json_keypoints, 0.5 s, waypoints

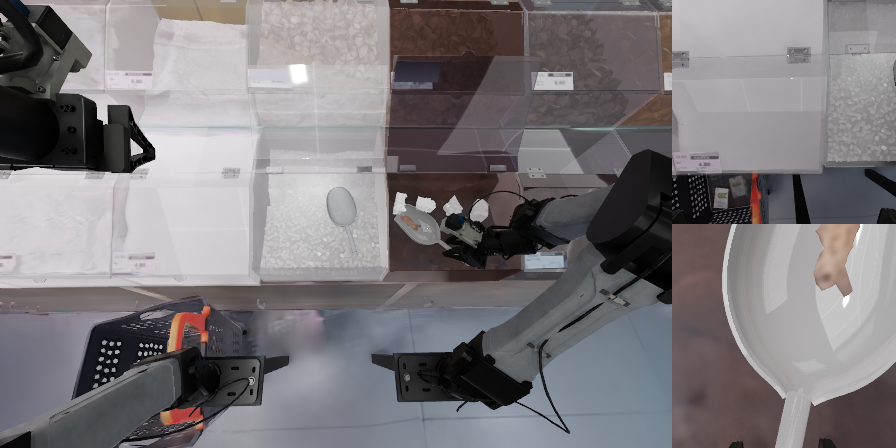R 289 -321 21, 23 52 -82, 90 -43 -2, 37. L 277 271 415, 48 0 -88, -2 -100 -2, 92. Camera 51 -3 671, 43 -2 -90, -2 -100 2
{"right": {"points": [261.6, -384.4, 119.2, 263.4, -309.0, 21.6, 315.1, -333.9, 20.2]}, "left": {"points": [219.2, 270.7, 519.9, 275.7, 215.2, 413.7, 278.0, 327.4, 415.5]}}

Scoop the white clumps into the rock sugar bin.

{"right": {"points": [259.9, -383.9, 119.4, 279.4, -316.7, 21.4, 297.4, -325.4, 21.1]}, "left": {"points": [219.2, 270.7, 520.1, 275.8, 215.2, 413.9, 278.0, 327.4, 415.8]}}
